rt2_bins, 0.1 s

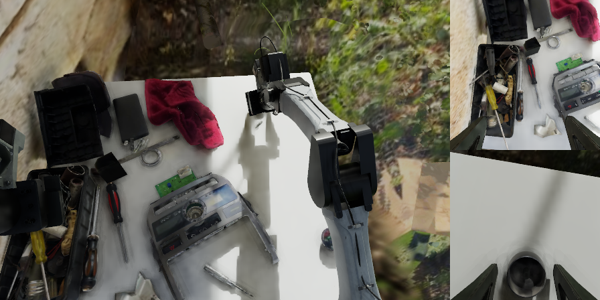R 624 -194 22, 55 3 -83, 7 -100 1, 61. L 292 269 295, 50 -1 -87, -3 -100 -1, 85. Camera 89 9 723, 48 -8 -87, -17 -99 0

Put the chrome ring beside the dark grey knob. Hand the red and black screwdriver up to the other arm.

0 128 129 141 128 125 128 85 134 125 109 127 126 132 70
